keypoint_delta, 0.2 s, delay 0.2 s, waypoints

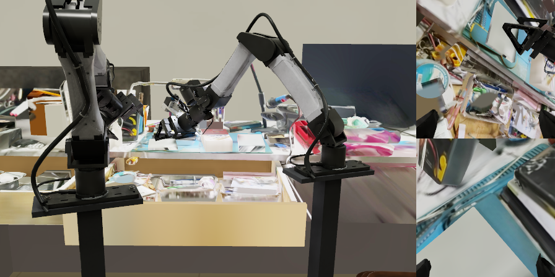R -142 329 1396, -69 60 39, 59 16 79, 90. L -229 240 1163, 30 63 71, 72 -64 26, 91. Camera 354, 0 23 97, 100 0 0

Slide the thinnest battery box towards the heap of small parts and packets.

R496502494499501496505501503 L499501500504495502497501501
